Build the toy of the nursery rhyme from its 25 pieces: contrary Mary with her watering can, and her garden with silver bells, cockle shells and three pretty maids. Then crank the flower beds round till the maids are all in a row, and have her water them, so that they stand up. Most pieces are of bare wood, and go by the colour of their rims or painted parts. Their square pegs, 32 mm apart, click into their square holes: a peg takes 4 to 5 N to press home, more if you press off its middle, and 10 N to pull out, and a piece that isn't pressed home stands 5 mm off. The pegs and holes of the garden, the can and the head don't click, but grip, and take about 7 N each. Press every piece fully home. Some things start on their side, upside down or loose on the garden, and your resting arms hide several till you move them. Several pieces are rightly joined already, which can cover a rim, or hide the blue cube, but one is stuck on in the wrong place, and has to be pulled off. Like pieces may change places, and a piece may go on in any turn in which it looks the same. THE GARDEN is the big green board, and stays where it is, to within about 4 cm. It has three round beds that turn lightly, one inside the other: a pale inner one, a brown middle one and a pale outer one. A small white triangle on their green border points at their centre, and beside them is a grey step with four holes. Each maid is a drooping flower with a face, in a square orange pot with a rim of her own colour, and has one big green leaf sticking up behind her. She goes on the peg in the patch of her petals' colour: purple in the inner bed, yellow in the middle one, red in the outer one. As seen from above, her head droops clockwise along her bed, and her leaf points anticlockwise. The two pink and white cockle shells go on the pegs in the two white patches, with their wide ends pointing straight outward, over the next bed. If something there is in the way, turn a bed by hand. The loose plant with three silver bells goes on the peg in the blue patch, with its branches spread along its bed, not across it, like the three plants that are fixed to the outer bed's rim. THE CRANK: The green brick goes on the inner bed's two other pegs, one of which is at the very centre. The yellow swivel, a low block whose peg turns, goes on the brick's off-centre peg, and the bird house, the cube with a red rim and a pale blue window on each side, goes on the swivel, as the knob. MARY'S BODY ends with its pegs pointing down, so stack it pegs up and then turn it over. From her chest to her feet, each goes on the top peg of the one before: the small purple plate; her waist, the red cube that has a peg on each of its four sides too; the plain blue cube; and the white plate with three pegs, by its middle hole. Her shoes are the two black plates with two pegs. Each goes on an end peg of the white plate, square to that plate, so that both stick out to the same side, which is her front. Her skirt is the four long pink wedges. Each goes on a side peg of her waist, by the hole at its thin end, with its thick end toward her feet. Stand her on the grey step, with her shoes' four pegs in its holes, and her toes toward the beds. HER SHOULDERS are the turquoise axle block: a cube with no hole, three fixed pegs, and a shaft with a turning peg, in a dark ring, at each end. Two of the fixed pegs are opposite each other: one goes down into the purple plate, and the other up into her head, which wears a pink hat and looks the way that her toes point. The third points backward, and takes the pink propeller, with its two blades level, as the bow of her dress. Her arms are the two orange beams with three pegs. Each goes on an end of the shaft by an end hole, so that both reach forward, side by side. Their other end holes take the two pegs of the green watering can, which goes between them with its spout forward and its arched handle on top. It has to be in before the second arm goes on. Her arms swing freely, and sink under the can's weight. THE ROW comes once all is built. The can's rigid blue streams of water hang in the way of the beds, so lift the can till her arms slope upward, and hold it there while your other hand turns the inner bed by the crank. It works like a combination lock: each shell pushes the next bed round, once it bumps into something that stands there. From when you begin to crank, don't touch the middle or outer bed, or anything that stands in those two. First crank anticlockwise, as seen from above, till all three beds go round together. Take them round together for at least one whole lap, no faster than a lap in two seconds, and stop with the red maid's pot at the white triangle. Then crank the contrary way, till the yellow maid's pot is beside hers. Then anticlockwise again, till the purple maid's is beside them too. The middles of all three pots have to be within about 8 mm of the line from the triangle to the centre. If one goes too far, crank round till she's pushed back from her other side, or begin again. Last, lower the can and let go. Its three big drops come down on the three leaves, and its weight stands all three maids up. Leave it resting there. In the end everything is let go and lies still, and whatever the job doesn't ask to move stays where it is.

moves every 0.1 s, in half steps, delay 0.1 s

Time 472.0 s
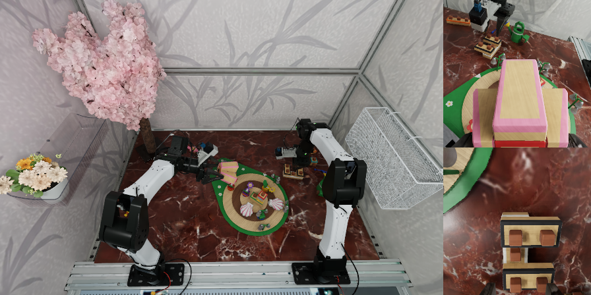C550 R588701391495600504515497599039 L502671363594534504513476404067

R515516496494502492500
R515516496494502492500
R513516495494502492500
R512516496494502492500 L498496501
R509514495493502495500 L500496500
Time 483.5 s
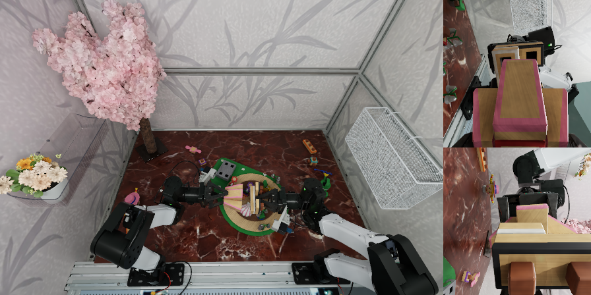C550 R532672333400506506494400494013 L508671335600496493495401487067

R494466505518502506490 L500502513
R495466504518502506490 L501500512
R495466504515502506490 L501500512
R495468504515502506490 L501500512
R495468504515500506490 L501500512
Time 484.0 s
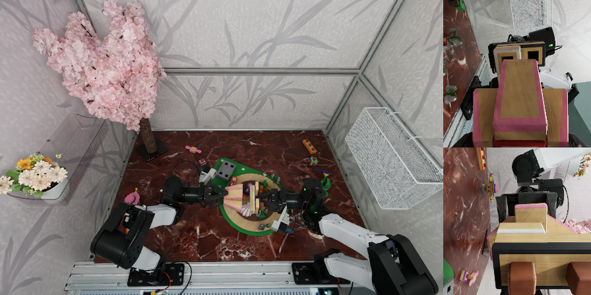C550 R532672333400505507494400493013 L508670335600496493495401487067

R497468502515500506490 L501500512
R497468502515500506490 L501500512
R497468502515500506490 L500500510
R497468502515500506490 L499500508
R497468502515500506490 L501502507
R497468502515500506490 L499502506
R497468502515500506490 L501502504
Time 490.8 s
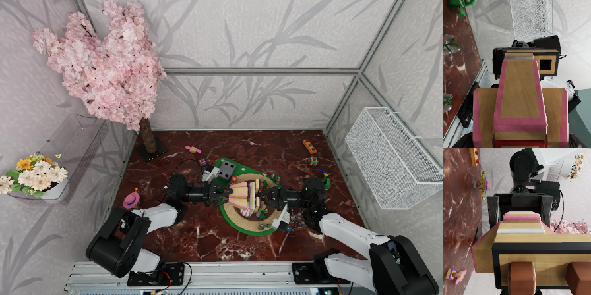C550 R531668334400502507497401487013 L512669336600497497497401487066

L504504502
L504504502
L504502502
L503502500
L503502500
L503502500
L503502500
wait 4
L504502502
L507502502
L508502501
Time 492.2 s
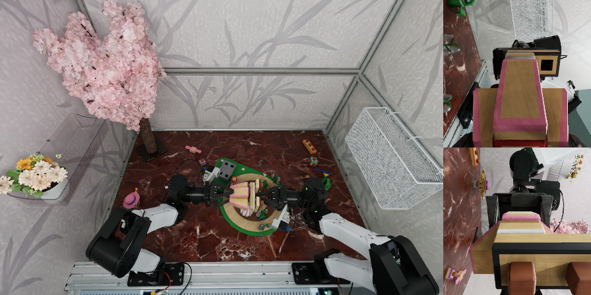C550 R531667334400502507497401487013 L513669335600497497497401488066

L507502502
L504502502
L504502502
L504502502
L504502502
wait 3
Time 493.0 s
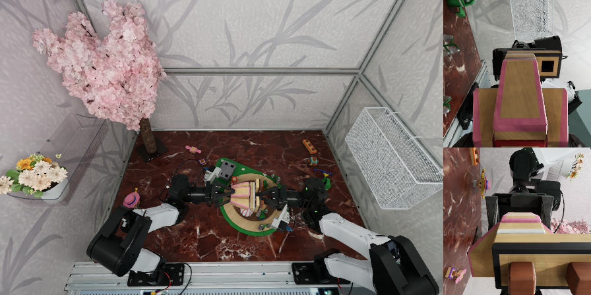C550 R531668334400502507497401487013 L514669336600497497497401488066

hold
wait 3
R499498498 L503500498500502500490
R499494498502498503490 L508500497500504500490
R498494497 L509500493500506500490
R493494495502496503490 L510500490500508500490
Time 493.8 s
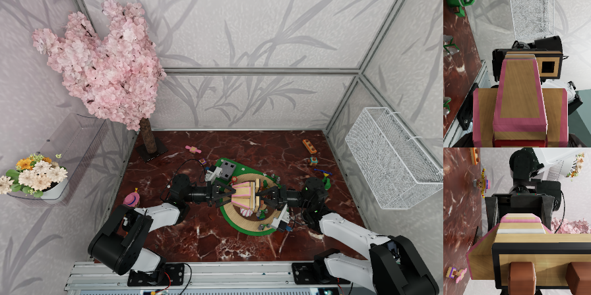C550 R531668334400502507497401487013 L515669336600497496497401487066

R492494496501492502490 L508498491501510502490
R490492497502490499490 L511496491502514503490
R492492496501490504490 L509500488500514497490
R489494493500492510490 L508504484498512491490
R488498484500496510490 L506508475497506492490
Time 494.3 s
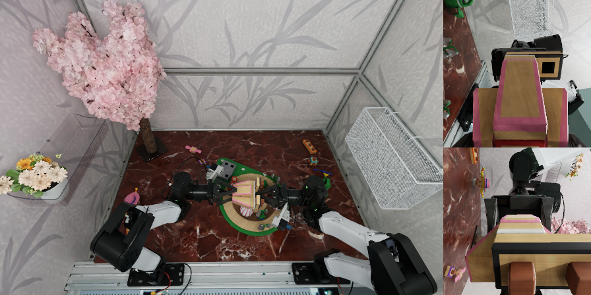C550 R532668336400502507497401487013 L515669338600497495496401487066

R489494476503500508490 L504502463499502496490
R489482476506502501490 L506488462504502502490
R488476481508500494490 L507480469506502508490
R488480491507496492490 L506484482505506509490
R488492501501490492490 L508494497503510510490
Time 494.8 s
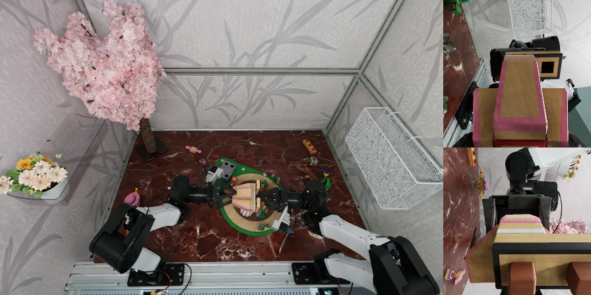C550 R531666333400502507497401485013 L515667335600497495497401485066

R492504506498494497490 L506508501497508505490
R494508502497498502490 L500516497494504499490
R496512495 L498518494492502499490
R498508494 L495516494492500499490
R498504494 L495512494493500501490
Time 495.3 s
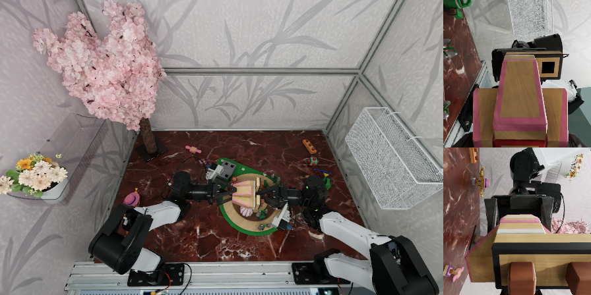C550 R532667335400502507497401486013 L515668337600497495497401485066

R498502494 L495510494
R498504494 L495510494
R498504494 L495510494
R498504494 L495512494
R498504494 L495512494
R498504494 L495510494
R498504494 L495512494
R498504494 L495512494
R498504494 L495512494
R500500497500500503490 L498506497497500500490
R500496500 L500502503500500500490
R500496500
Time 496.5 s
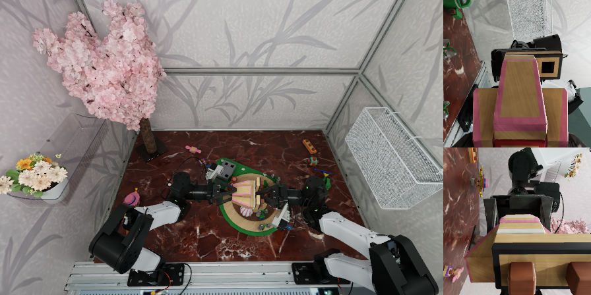C550 R532666335400502507497401485013 L515668337600497495496401484066

hold
R502496499 L500502500500500500523
R500496500 L500502500500500500523
R500496500 L500502500500500500520
R500496500 L496506501
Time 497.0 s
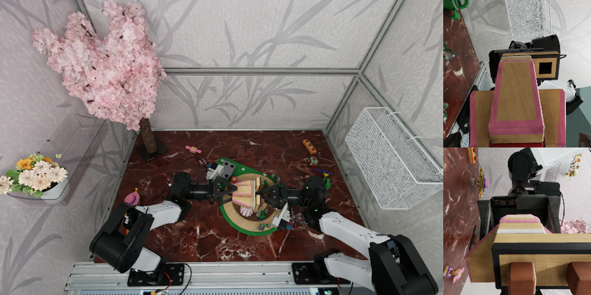C550 R532667335400502507497401487013 L516667337600496495495402483088

R500494497 L496508501
R500494497 L496510501
R500494497 L496508501494494502500
R502496499 L498508501494488502500
R502496499 L498508501493482501500
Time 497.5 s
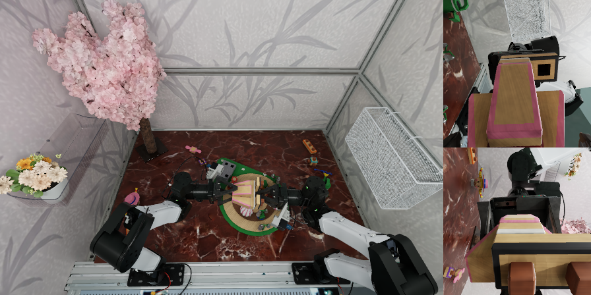C550 R532666335400501507498401487013 L516666338600496498495402483088

R502496499 L499508498493476501500
R502496499 L496510498492472499500
R502496499 L496512501492470499500
R502496499 L495514504490470500500
L494512505490472500500
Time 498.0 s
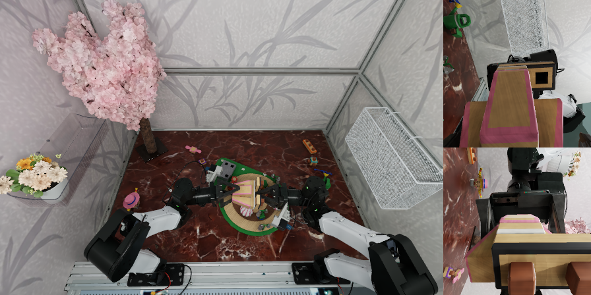C550 R532666335400501507498401486013 L518666337599494512496402483088

L492512506490480500500
L489516506491486502500
L490520503490492503500
L490520497491496505500
L491520492491500505500
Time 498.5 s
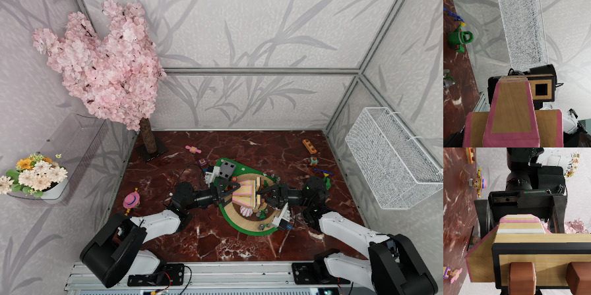C550 R532666335400501507498401486013 L518665339597492521496402482088

L491520492491500505500
L493520491492502503500
L491520489492502503500
L491520489492502503500
L491520489492502503500
L493518491492502503500
L493518491492502503500
L493514491492502503500
L494512492494502502500
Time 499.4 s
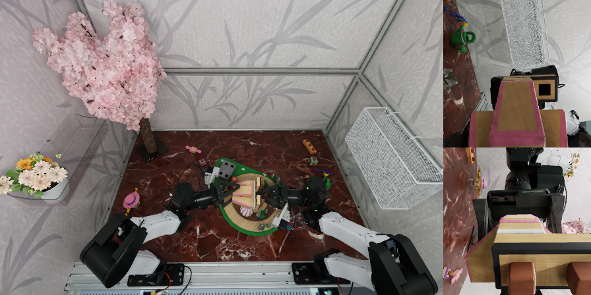C550 R532666335400501507498401486013 L518666339597493521497401483088

L494512492494502502500
L494512492494502502500
L494512492494502502500
L494512492494502502500
L495508494494502502500
L498504497
hold
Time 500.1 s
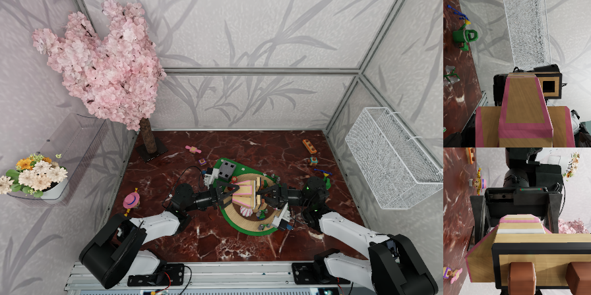C550 R532666335400501507498401486013 L517667338598494521497401485088

L499504498
L499504498
L500504497
L500504497
L499502496498502501460
L499500496498502501460
L499504496497502502460
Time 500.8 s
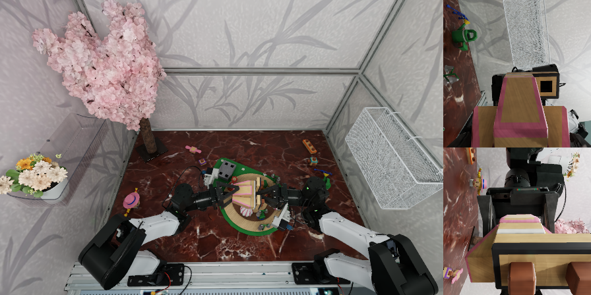C550 R532666335400501507498401486013 L517667338598494521497401485072

L499502496498500501460
L500504497498500501460
hold
hold
L499504498
L500504497
hold
L500504497
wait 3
R500498500501498502524
R500496500501498502524
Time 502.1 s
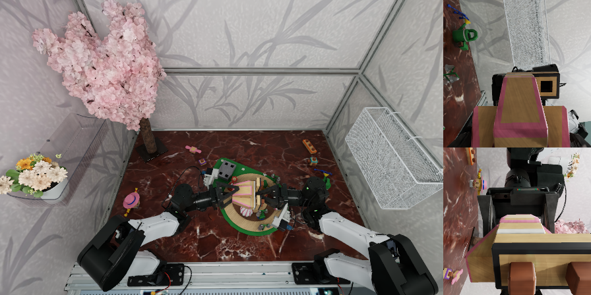C550 R531666334400501506499401486016 L517667337597494521497401486072

R522498498500500503520
R544504498 L501490502
R575502505493510501500 L509486528505496503490
R590500508488514501500 L519484554506490508490
R583500521474522500500 L533472601514482517490
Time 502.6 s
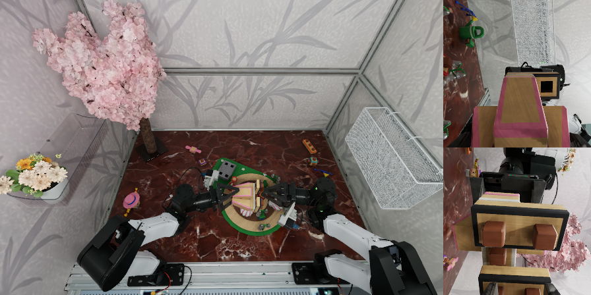C550 R542662337401497514500402480036 L518670338598499521502401489072

R570504537460526501500 L545464638520476525490
R551500552450530504500 L547470669522470538490
R543492565447532506500 L542484683522466551490
R538492574443538509500 L526504685521466565490
R539494579442542507500 L511518679521468575490
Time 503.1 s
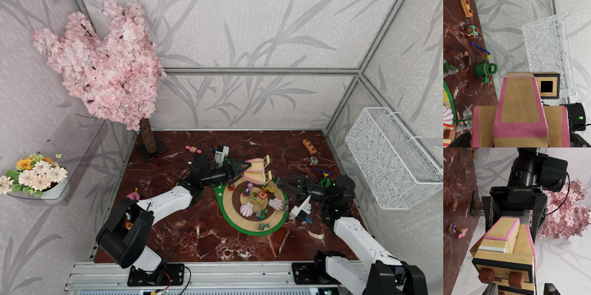C550 R554657347406500535499400498036 L530661371591519538529407478072

R539500579441544508500 L491534657517476583490
R542502579441546508500 L477544635515482590490
R542508576441548508500 L459554606510492594490
R544514575439550507500 L444558584507498593490
R546518571441550506500 L429564558503506594490
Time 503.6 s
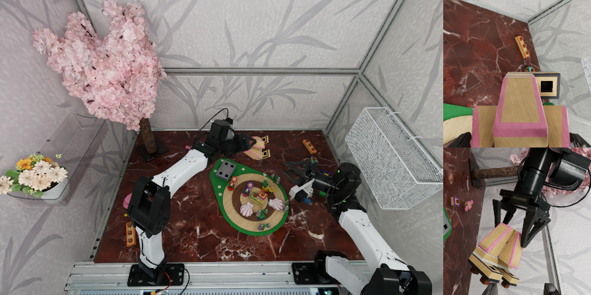C550 R559651359417506555505402518036 L529664394571552548568431474072

R545524567440550504500 L418566541500512594490
R542530556444544503500 L409572520494518593490
R539534546447540504500 L404574504490524591490
R529538531456530502500 L400584492484526586490
R520536520464524503500 L399590485479528580490
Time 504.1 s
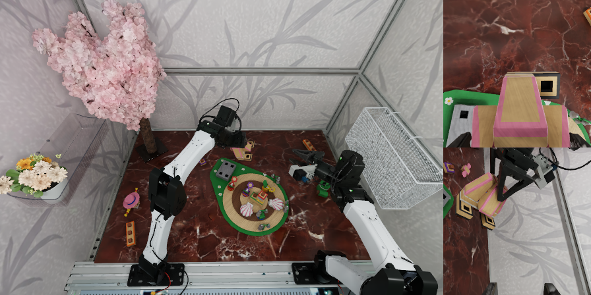C550 R567650369434519572513408537036 L517673400540581542590474465072

R510532510474514503500 L411598484476526567490
R502528503481506502500 L421600483474522558490
R500522500486502501500 L443586489481516540490
R497518500488500501500 L462566497487510528490
R497518500488500501500 L478532502495506514490
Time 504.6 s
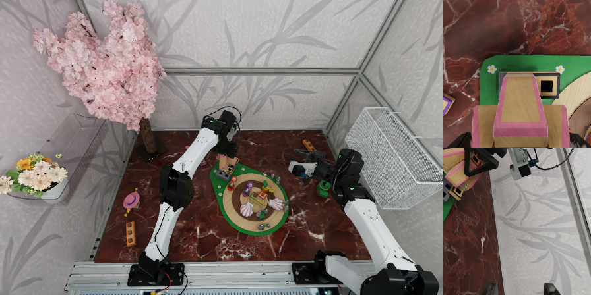C550 R569652370438524575515410541036 L507688397517595527589497455072

R497516500488500501500 L487512503498502507490
R497516500488500501500 L490510503
R497516500488500501500 L491508505
R497516500488500501500 L491508505
R497514500488500501500 L491508505
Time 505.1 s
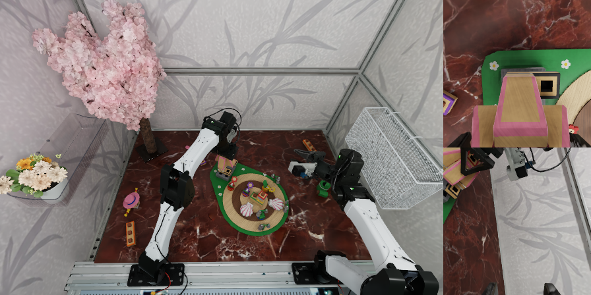C550 R569652370438525574515411542036 L506689397516595526588498453072

R496512501491500502500 L491508505
R497510502493500501500 L491508505
R497508502493500501500 L491508505
R497508502493500501500 L491508505
R497508502494500502500 L492508506
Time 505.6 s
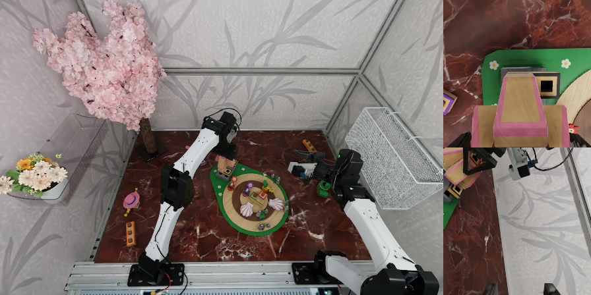C550 R569653370438526574515411543036 L506689396516595526588498453072

R497508502494498502500 L491508505
R498508501494498502500 L491508505
R498508501494498502500 L491508505
R498508501494498502500 L492508506
R498508501494498502500 L492508506
R497508502494498502500 L491508505
R497508502494498502500 L492508506
R498506501 L492508506
L492508506
L492508506
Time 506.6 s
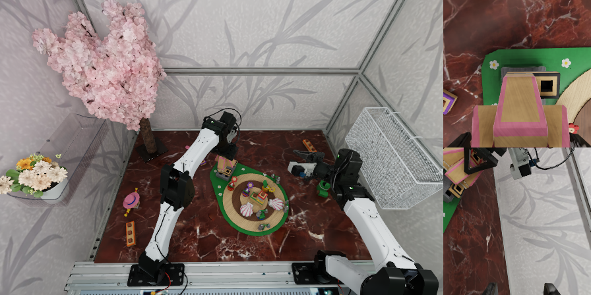C550 R568653370438526574516412544036 L506689396516595526588498453072

R497502500 L492508506
R497502500 L492506506
R497502500 L492506506
R497504500 L494504505
R497504500 L495502504
L495500504
L495500504
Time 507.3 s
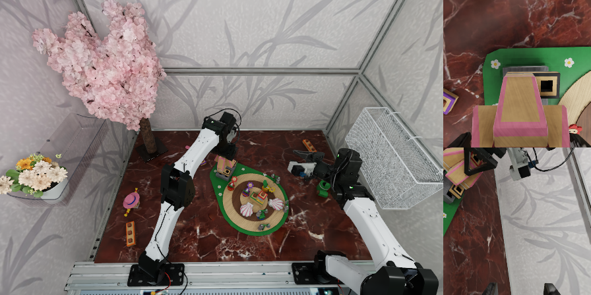C550 R568654370438527573516412545036 L506690397515595526589499453072

L497500502
L495506504
L495510504500498500490
L495514504
L495516504
L498508504
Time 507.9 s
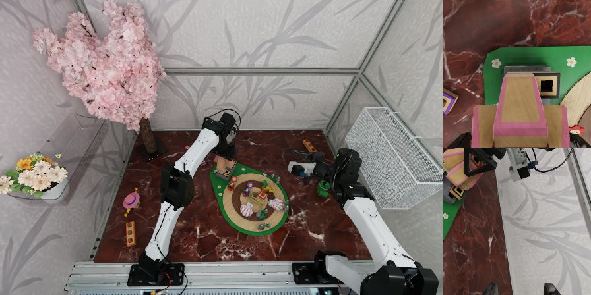C550 R568654370437527573516413546036 L505692396514596524589499454072

L499500506
L499496506
L499496506
L498496504
L498496504
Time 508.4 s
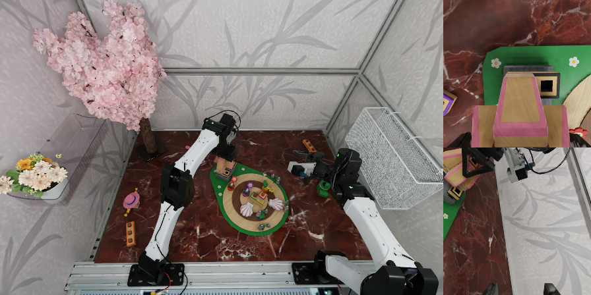C550 R568654370437527573516413546036 L505693397514596525589499454072

L498496504
L498496504
L498496504
L498496504
L498496504
L498496504
L500496503
L498494501
L500492500
L500492500
L500492500
L500492500
L500492500
L500492500
L500492500
L500492500
L500492500
L500492500
L500492500
L500498500
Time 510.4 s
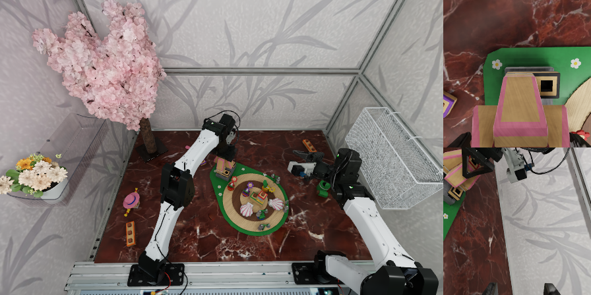C550 R568654370437527573516413546036 L505693397514596525589499454072

L500502500502498499490
L500502500
L499498498
L499496498
L499498498
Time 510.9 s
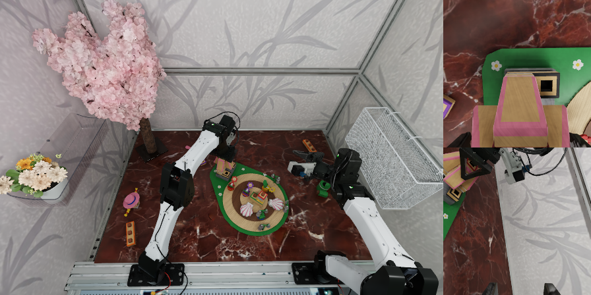C550 R568654370437527573516413546036 L505695398514596525589499454072

L499500498
hold
hold
hold
hold
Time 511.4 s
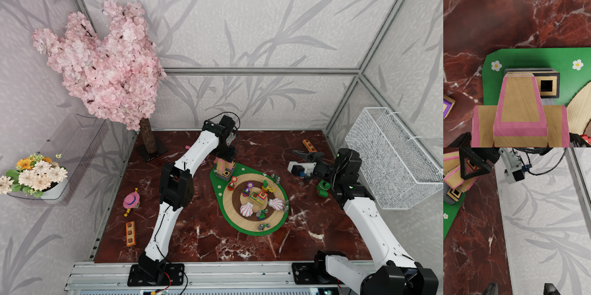C550 R568654370437527573516413546036 L505695397514596526589499454072

hold
L499504498
L500506497
L494522489494498502490
L488538481486498508490
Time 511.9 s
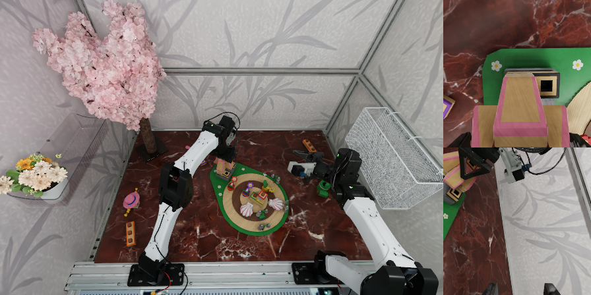C550 R568654370437527573516413546036 L505695397515595526589499454072

L482558471480498513490
L475578461471498518490
L469598451464498523490
L463612440457500526490
L464608442459500525490
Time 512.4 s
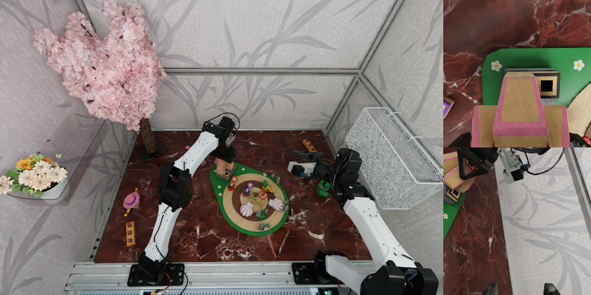C550 R568654370437527573516413546036 L505696397515595526589499455072

L464604442460500526490
L474576457469500519490
L485548474481500512490
L490524485488500507490
L499504496497500502490
L498504494
L498504494
L498504494
L498504494
L498504494
L498504494
L498504494
L497504492
L498504494
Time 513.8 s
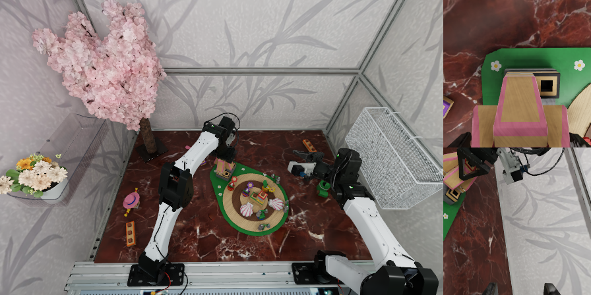C550 R568654370437527573516413546036 L505696397515595526589499455072

L498504494
L498504494
L498504494
L498504494
L497504492
L498504494
L498504494
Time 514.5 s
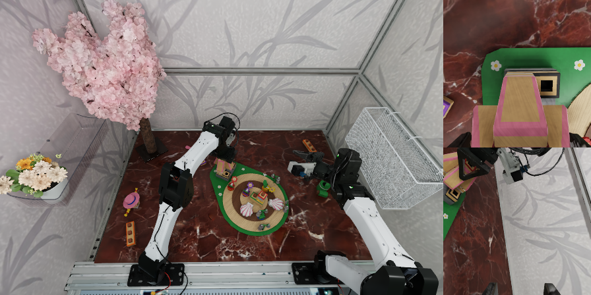C550 R568654370437527573516413546036 L505696397514596526589499455072

L496504495
L498504497
L498502494
L498502494
L498504497
L499502496
L499502496
L499504496
L498502497
L498502497
L499502496
L499502498500500500517
L500500500500500500517
L497482492500500500516
L495460491
L489436486503502498493
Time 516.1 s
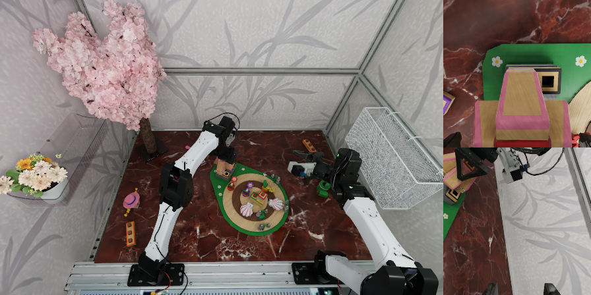C550 R568654370437527573516413546036 L504695396513596524589499455088

L482414481505502496493
L458398482509514498473
L435384485512524499477
L415408498510538500486
L407440512510548503500
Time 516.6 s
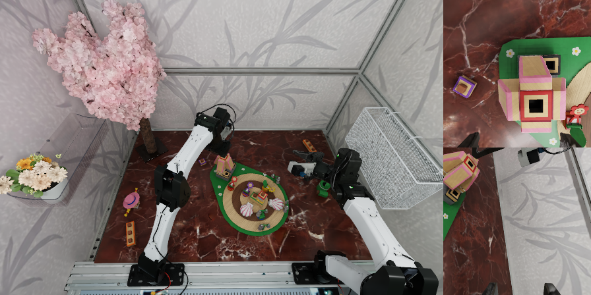C550 R568654370437527573516413546036 L495678396514595529587502450059

L415496518504556505500
L426536522498562507500
L441572528495564504500
L450602534491564502500
L472640535487556500500
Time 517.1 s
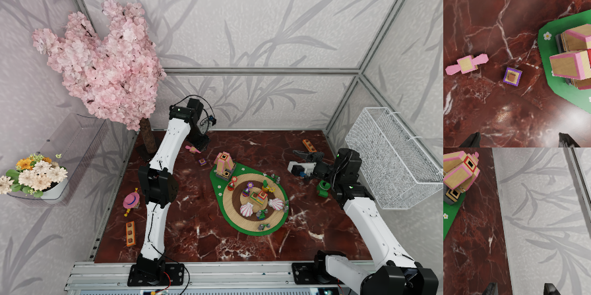C550 R568654370437527573516413546036 L475679401516595525570507429058

L486660537488550497500
L505648529489540493500
L518624529495530491500
L523588526500522490500
L525568519500514490500
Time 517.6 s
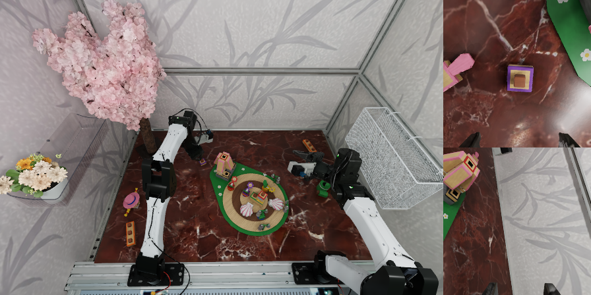C550 R568654370437527573516413546036 L472703406518598514554502416058

L523542513501510492500
L521526507501506492500
L518524501498506491500
L517524499497506492500
L516524498497506492500
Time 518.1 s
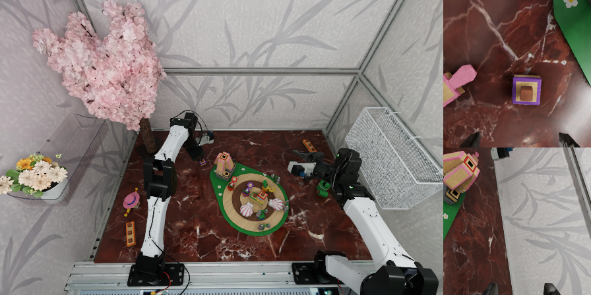C550 R568654370437527573516413546036 L472704407518597515553503416058

L518524496497506492500
L516524498497506492500
L518524496497506492500
L518524496497506492500
L518524496497506492500
L516524498497506492500
L516524498497506492500
L514522499497506492500
L513522497498504494500
L513522497498504494500
L513522497498504494500
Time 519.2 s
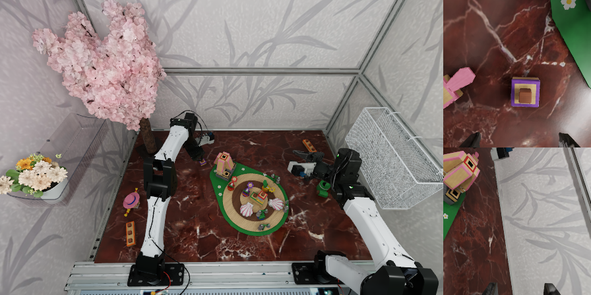C550 R568654370437527573516413546036 L472705407519597514553502415058

L512514499498504494500
L511512501498504494500
L512512499498504494500
L513512500498504494500
L513512500498504494500
L513512500498504494500
L513512500498504494500
L513512500498504494500
L510512500
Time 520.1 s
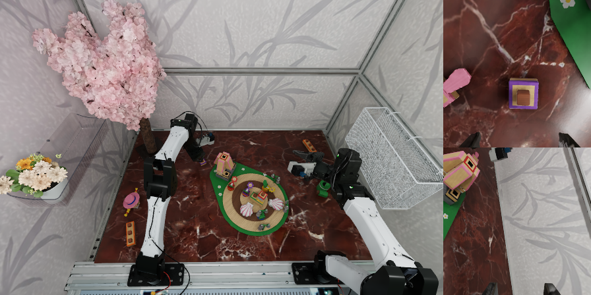C550 R568654370437527573516413546036 L473706407520597514552501415058

L506510501
L504504502
L502502503
hold
hold
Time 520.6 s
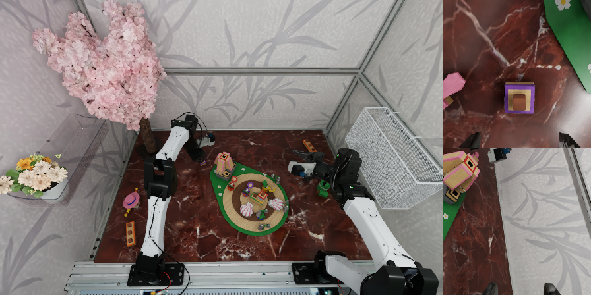C550 R568654370437527573516413546036 L474707406522597513551500414058

L507518505
L511534507
L513550507
L515562503
L518560504
L518550504
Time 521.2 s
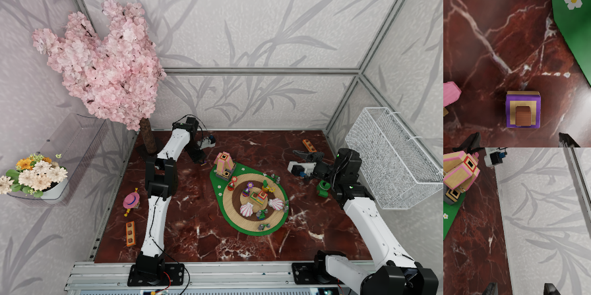C550 R568654370437527573516413546036 L475714408522597513551500414058

L517538505
L512530503
L508522501
L506518495
L505516493
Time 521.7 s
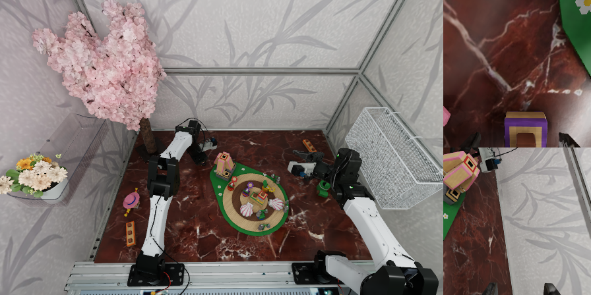C550 R568654370437527573516413546036 L476717409522596514550501414058

L504514492
L505512493
L505512491
L505512491
L504512492
L504512492
L505512493
L505512493
L505512493
L505510493
L507510492
L505510493
L504510492
